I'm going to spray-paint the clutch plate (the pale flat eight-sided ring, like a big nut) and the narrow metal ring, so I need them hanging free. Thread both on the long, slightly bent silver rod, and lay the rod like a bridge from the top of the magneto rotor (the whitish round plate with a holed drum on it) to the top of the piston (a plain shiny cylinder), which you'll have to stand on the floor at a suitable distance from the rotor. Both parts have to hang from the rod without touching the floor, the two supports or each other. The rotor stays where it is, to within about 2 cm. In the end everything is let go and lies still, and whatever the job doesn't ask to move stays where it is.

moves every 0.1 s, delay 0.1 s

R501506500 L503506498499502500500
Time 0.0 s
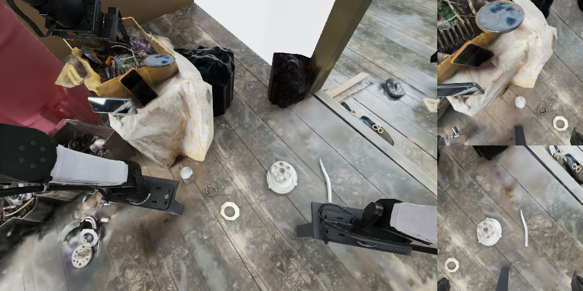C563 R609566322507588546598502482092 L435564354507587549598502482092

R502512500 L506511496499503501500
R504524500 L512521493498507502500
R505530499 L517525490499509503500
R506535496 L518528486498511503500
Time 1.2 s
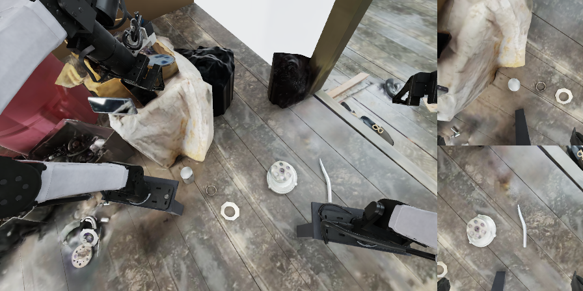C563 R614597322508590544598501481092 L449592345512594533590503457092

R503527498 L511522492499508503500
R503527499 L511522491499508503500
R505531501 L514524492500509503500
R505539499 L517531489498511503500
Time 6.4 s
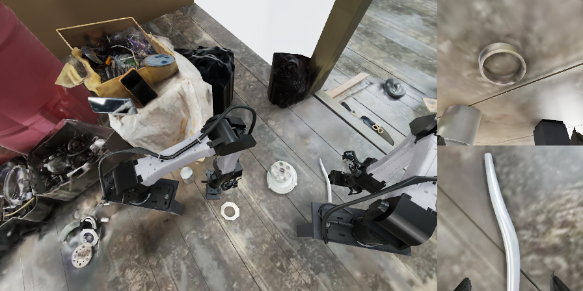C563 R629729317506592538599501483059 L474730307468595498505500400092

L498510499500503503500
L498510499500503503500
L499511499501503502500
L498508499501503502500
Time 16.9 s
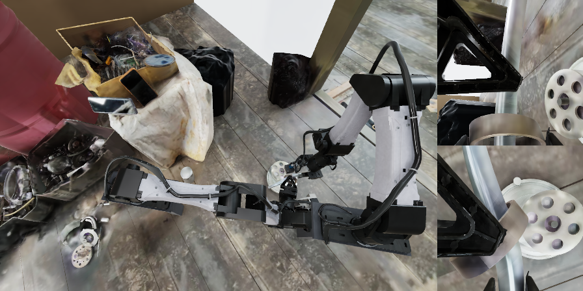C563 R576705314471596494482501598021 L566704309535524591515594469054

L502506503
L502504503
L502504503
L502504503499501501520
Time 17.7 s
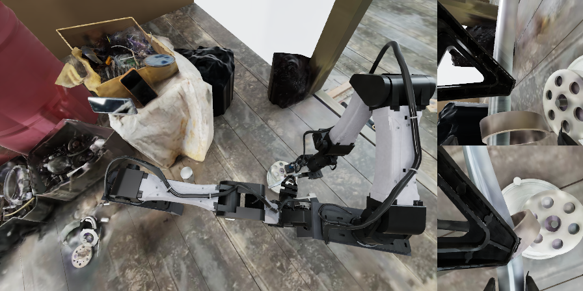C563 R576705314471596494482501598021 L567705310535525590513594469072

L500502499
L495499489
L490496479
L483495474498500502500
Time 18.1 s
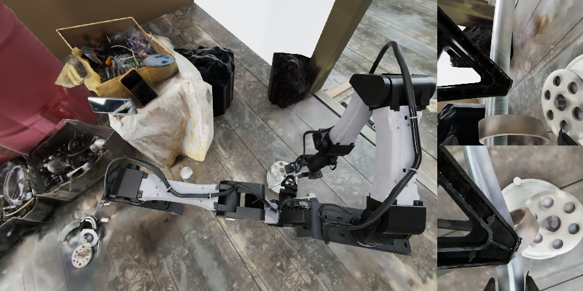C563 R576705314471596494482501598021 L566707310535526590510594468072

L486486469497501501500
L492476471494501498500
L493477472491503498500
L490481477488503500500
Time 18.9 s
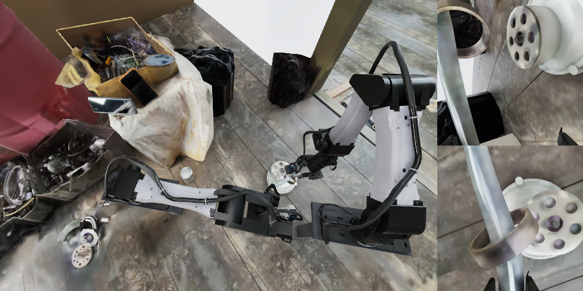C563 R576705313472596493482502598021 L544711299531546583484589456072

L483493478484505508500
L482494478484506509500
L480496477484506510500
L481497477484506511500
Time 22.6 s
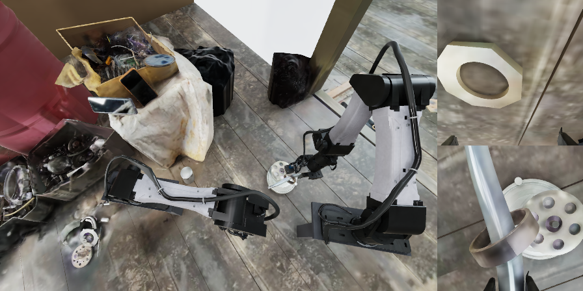C563 R576705314471596493482502598021 L493735278482596522424500435072

L499499500
L499499500
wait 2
L499506499
L497513499500498500500
L492524498500497500500
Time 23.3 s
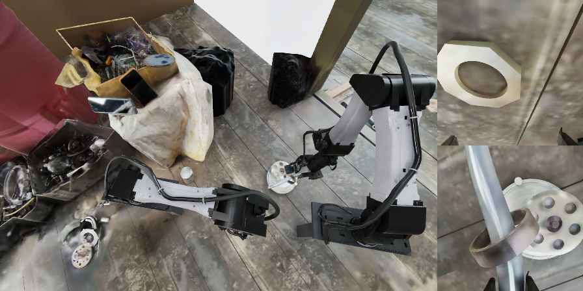C563 R576705314471596493482502598021 L493735278481596522424500435072

L491532497500496500500
L495534497500496499500
L500533497500496498500
L505522496500497498500
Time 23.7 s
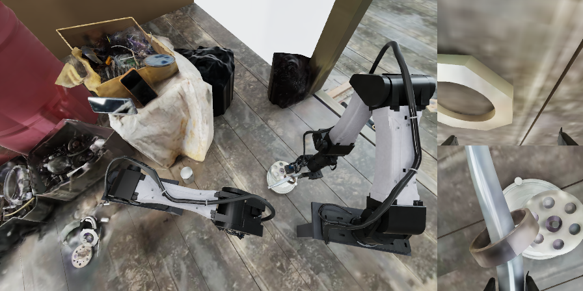C563 R576705314471596493482502598021 L490745278479596521426499433072

L505512497
L504506497
L503505497
L501505498
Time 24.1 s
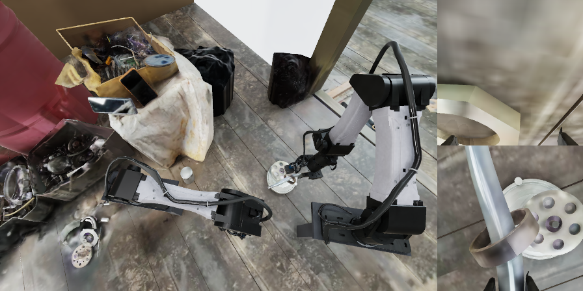C563 R576705314471596493482502598021 L492748277481596520427500432072

L499505499
L500505499500499500483
L501506498500499500483
L501505498500499500460
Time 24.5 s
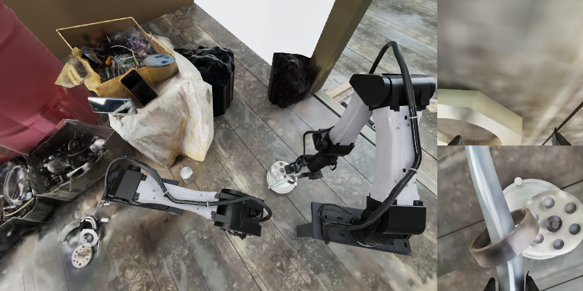C563 R576705314471596493482502598021 L492749277480596520427499432060

L500504499500499500460
L498504499501499500461
L499504499501499500479
L499504499501499499484
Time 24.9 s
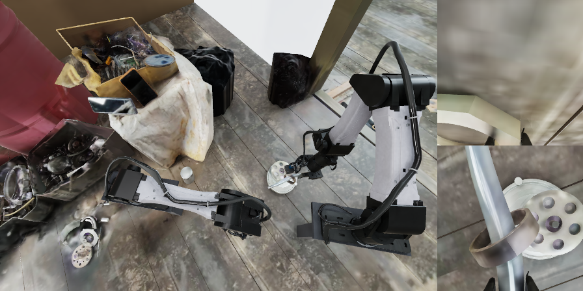C563 R576705314471596493482502598021 L492749277480596520427499432017

L499504500501499499484
L499503500501499499484
L498495501
L498487501502499497490
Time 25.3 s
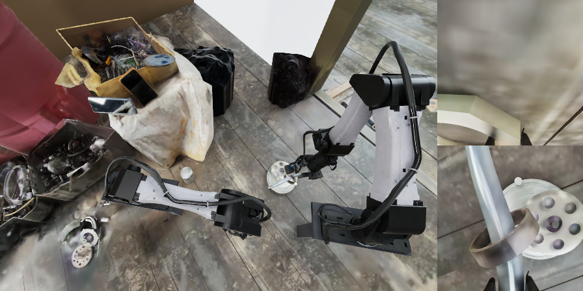C563 R576705314471596493482502598021 L492749277480596520428499431017

L502476502504498493490
L508465502506498490490
L526461504509497484490
L543461504511496477490
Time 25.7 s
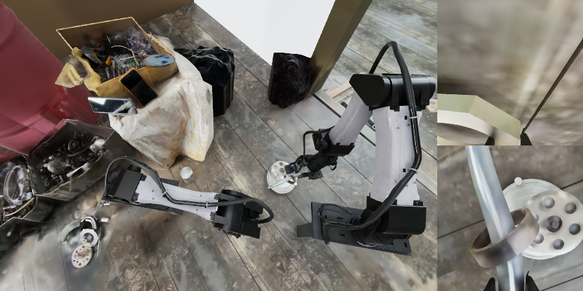C563 R576705314471596493482502598021 L486745278481596522429502430017

L551464507513495474490
L546465510515495474490
L540468513516494475490
L537467514517494475490
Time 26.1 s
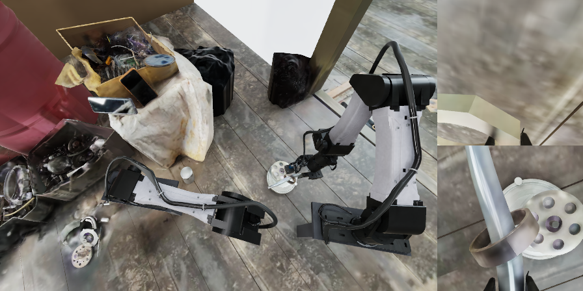C563 R576705314471596493482502598021 L497739279504595531436526428017

L540466514517493474490
L544463513517493473490
L545462513517493472490
L544461513517493471490
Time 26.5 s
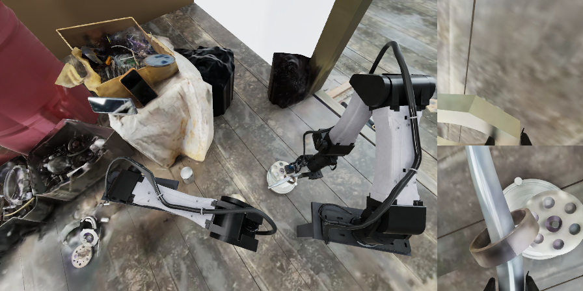C563 R576705314471596493482502598021 L503734283522587543448548430017

L542460514518493472490
L537461515518492473490
L534462516519492474490
L530464516519492474490
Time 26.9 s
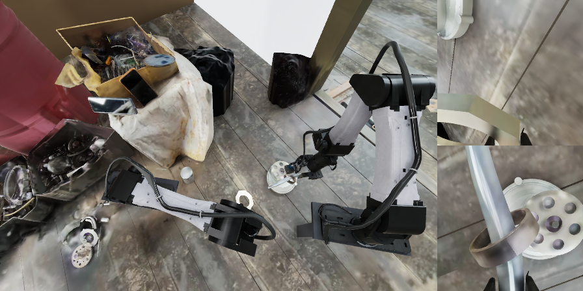C563 R576705314471596493482502598021 L514727285541572555468568434017

L527467517519492475490
L522469517519491476490
L521469518519491478490
L523469517519492480490
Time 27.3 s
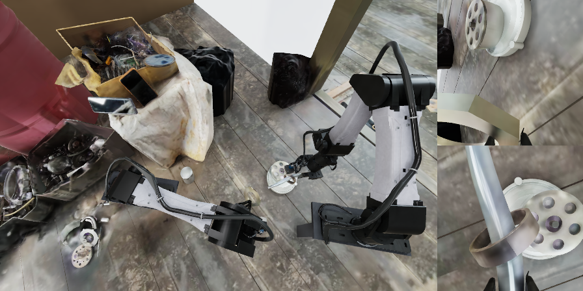C563 R576705314471596493482502598021 L524721288555552566494581441017

L519472515517493486490
L512478513515494492490
L507482513512494496490
L506484512510495497490
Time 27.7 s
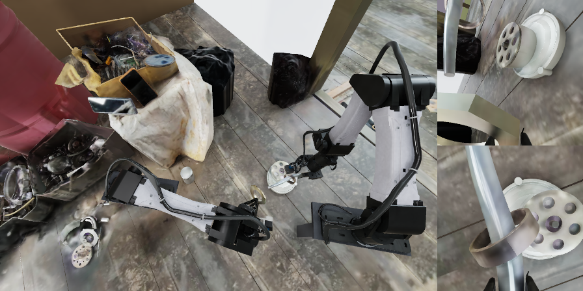C563 R576705314471596493482502598021 L531716290560535572510586450016

L507484511508495496490
L508485510508495496490
L507486509507495496490
L504488508506495498490
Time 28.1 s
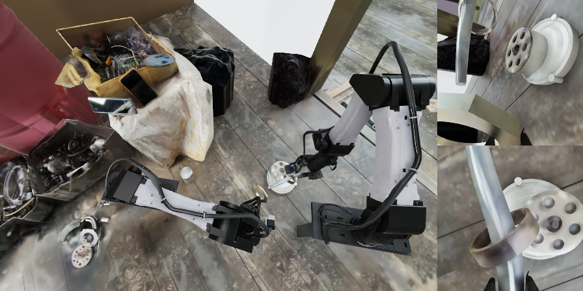C563 R576705314471596493482502598021 L533714291561529574514588454016

L501489507505496499490
L501490506505496499490
L501490506504496499490
L501490506504496498490
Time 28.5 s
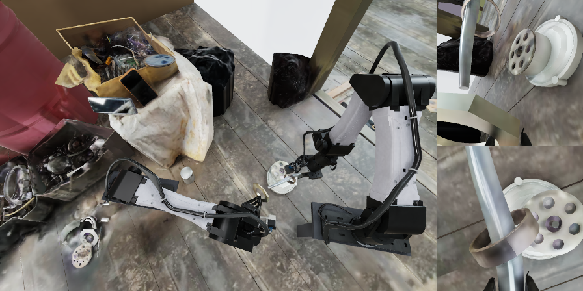C563 R576705314471596493482502598021 L534714292560528575514588456016

L501490506503496498490
L501491505503497498490
L501493503502498499490
L502495501
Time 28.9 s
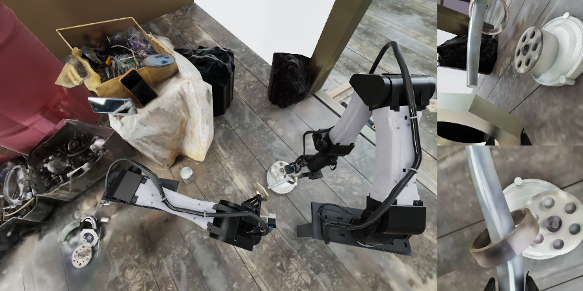C563 R576705314471596493482502598021 L533712293559525577517589458016

L502497500
L503497499
L503498499
L503498499
L503498499
L503498499
L503498498
L503498498
L503498499
L503498499
L507499500
L511500501
L525501505
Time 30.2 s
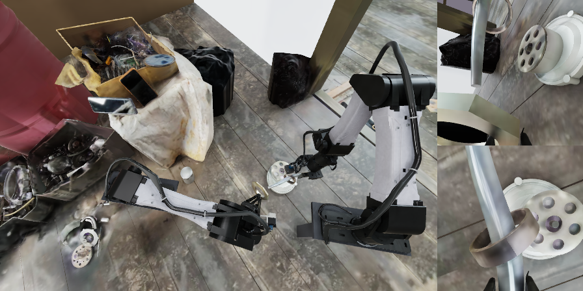C563 R576705314471596493482502598021 L534712294558524578517590460016

L536503508
L536505509
L529508509500503503490
L522512508500504505490
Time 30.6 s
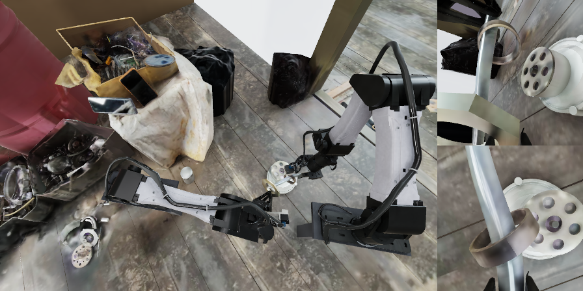C563 R576705314471596493482502598021 L546709296557522579523589459016

L519516509500504505490
L517519509500504505490
L512522507500504505490
L507524505500504506490
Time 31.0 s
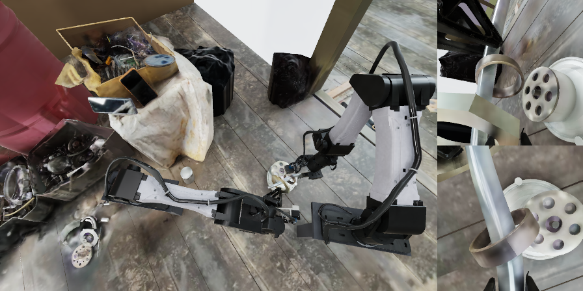C563 R576705314471596493482502598021 L556708300557522579523588459016

L500526502500503506490
L495527501500503506490
L491525500500503505490
L489523500500503505490
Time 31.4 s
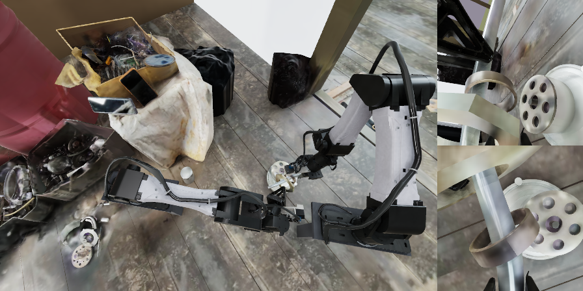C563 R576705314471596493482502598021 L560709301558522579522589459016

L489521500500502505490
L490519500500502504490
L490519500500502504519
L489519500500502504519
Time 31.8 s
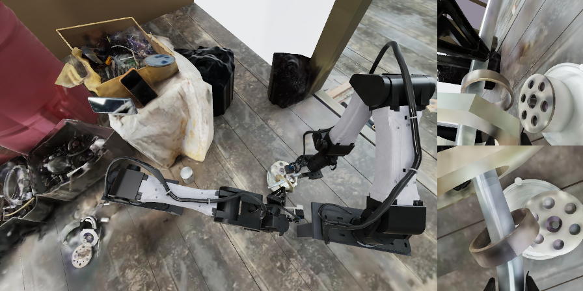C563 R576705314471596493482502598021 L560710301558522579521589459018

L490517500500502504515
L494511500
L499505499
hold
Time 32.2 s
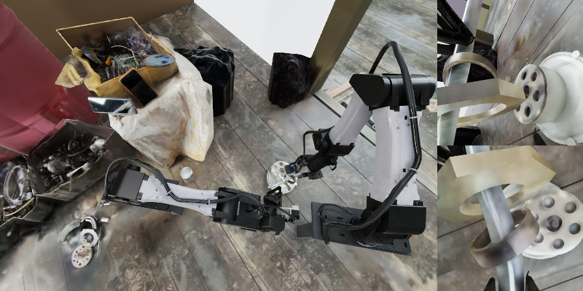C563 R577705314472596493482502598021 L557715301558524578517590460034

L497499495
L493498491
L484496485499500500500
L479492481497499500500
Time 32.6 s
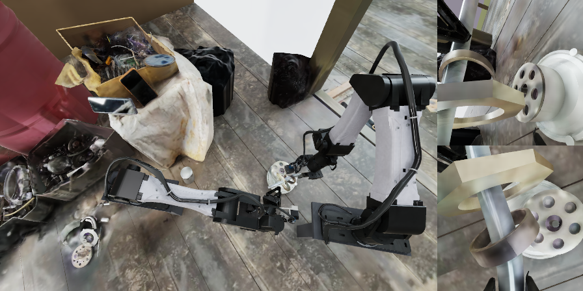C563 R577705314472596493482502598021 L555716301558525578515590459034

L480484481495497498500
L488474484493495494500
L490470492490493492500
L485474497489492493500
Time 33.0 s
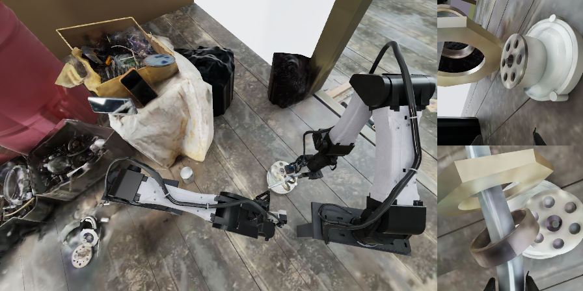C563 R577705314472596493482502598021 L544718297555533577507590456034

L480479502488492495500
L478483502486492495500
L479485502485493496500
L480485503484493495500
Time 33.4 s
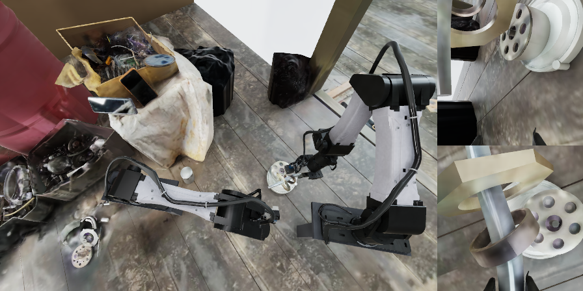C563 R577705314472596493482502598021 L533716299548543577506586449034

L480486505484492496500
L479488506484492497500
L479488505485492498500
L479489505485492499500
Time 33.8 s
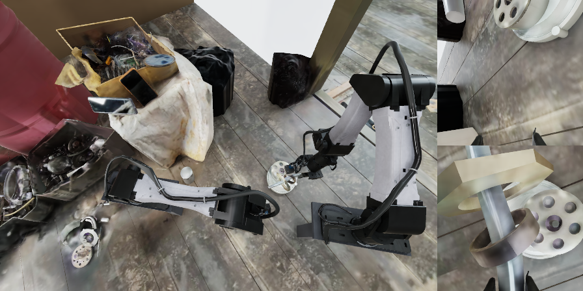C563 R577705314472596493482502598021 L522716301541555573508578438034

L478489505485493499500
L478489506485493499500
L478489505485493499500
L478490505486493499500
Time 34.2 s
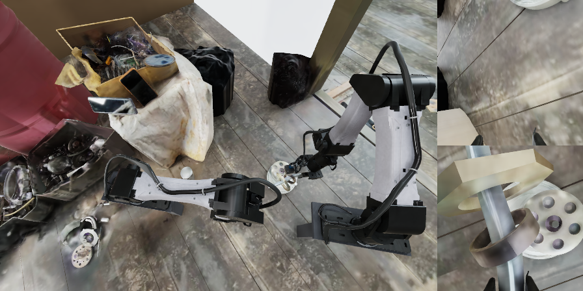C563 R576705314471596493482502598021 L511715305532566567509569428034

L479490505486493499500
L478490505486494500500
L478491506486494500500
L477492506486494500500
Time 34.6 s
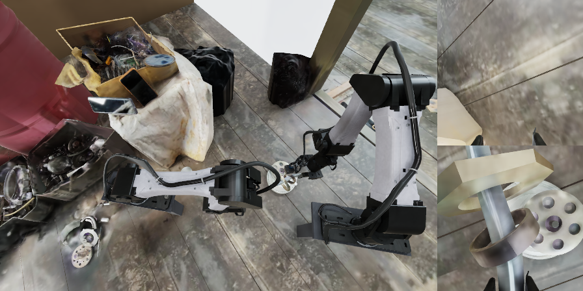C563 R576705314471596493482501598021 L499715308524577560512559420034

L474493508486495501500
L471493510486496503500
L469494511485496504500
L481493506489499502500
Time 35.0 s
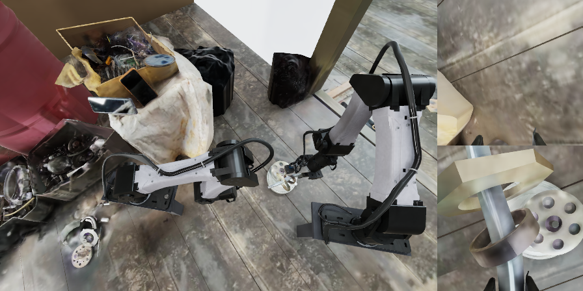C563 R576705314471596493482501598021 L487716312515585550518547414034

L482493506489500502500
L479493509488499502500
L470494513486498503500
L480493509489500502500
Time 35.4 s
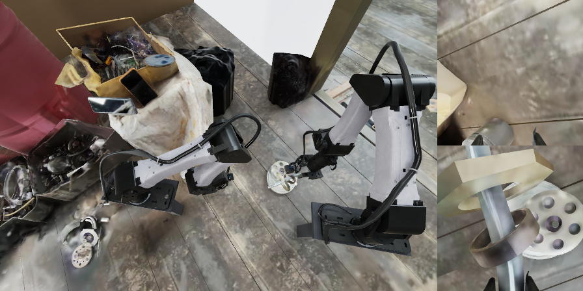C563 R576705314471596493482501598021 L476717316507592539522536410034

L482493508489502502500
L479493509488502502500
L469493513486500503500
L478493508490501502500
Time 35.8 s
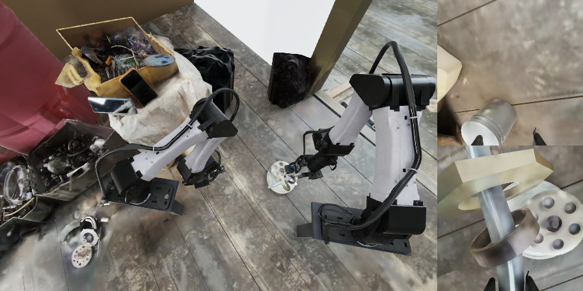C563 R576705314471596493482501598021 L466717320501596527527526407034

L480493509490503501500
L477494510488503502500
L473495516488500502500
L485495519493502500500
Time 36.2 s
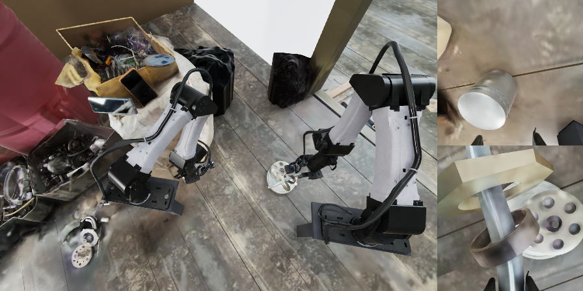C563 R576705314471596493482501598021 L453718322493599512532513406034

L492497519496504499511
L493498516496503499511
L492499515496502500506
L497497513498502499500
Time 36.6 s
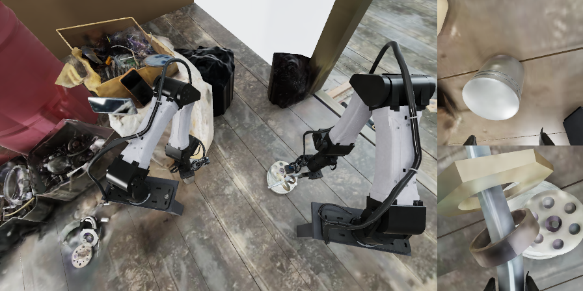C563 R576705314471596493482501598021 L447719325491600503533506406044

L499498511499502499540
L499500508498502499540
L499501507498501500525
L498502504498501500508
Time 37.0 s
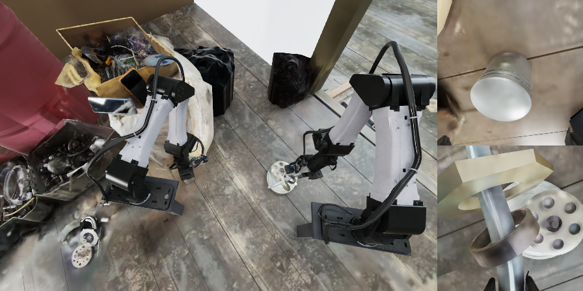C563 R576705314471596493482501598021 L446721329490600501533504406086

L497503500497500500500
L494504497496500501500
L494505494495500501500
L496502493496500501500
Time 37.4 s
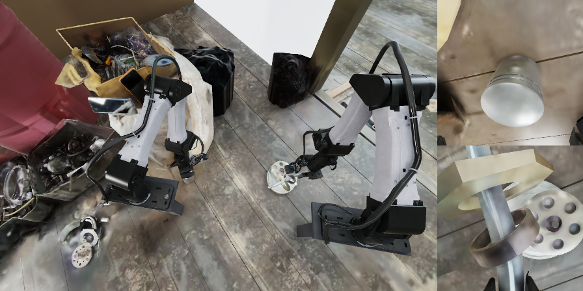C563 R576705314471596493482501598021 L445722331490599499533503406091

L497500493
L498499493
L498499493
L498499493
L498499492
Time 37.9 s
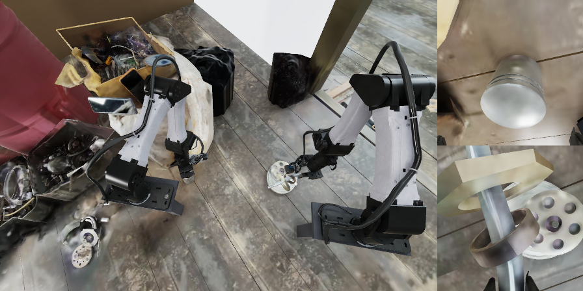C563 R576705314471596493482501598021 L445723331489599498534502406091

L498499493
L498499494
L498499494
L499499495
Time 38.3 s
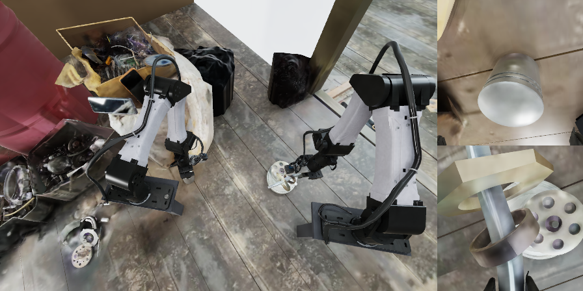C563 R576705314471596493482501598021 L444723331489599497533501406091

L500499497
hold
hold
hold
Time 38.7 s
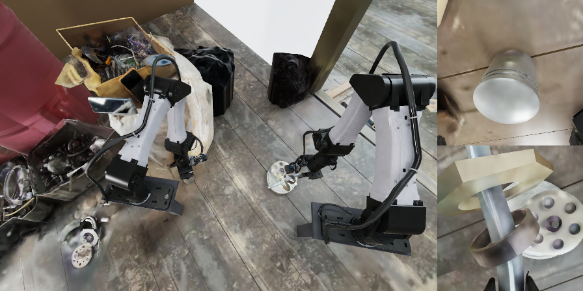C563 R576705314471596493482501598021 L444723330489599496533500406091

L499505498
L498509496
L497518496
L499524501
L501527508503500498500
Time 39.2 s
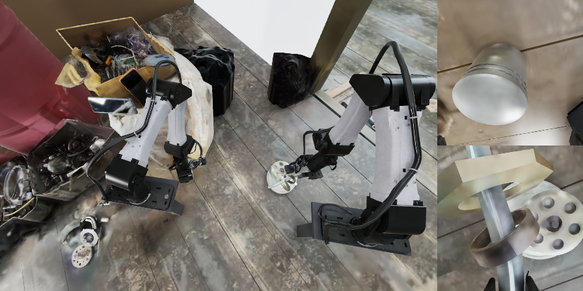C563 R576705314471596493482501598021 L442726326488599493533498406091

L502527510503500498500
L502526511503500499500
L503526513503501499500
L505522506
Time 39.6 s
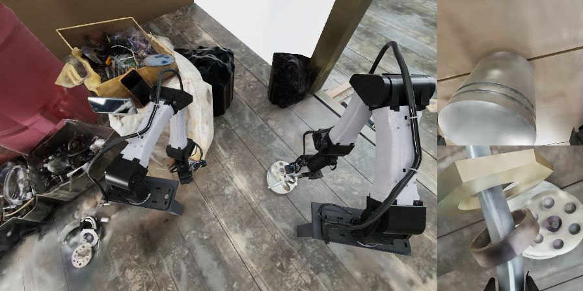C563 R576705314471596493482501598021 L441734328486599496533501406091

L506515500499500496500
L504505503
L504504510502500498500
L503504509502500499492
